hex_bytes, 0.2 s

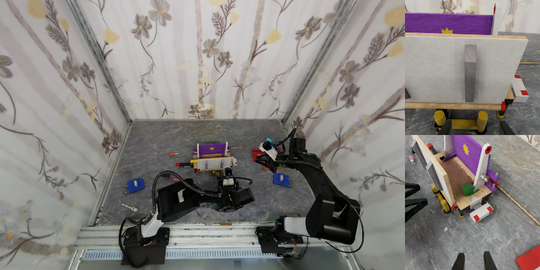R 291 718 437, -72 57 39, 48 0 88, 18. L 124 796 396, -8 27 96, 100 -3 9, 43. Camera 893, 1 77 64, 100 -1 0

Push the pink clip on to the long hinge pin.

800800800800800800D0D8027DD8027DD7CC83A89F
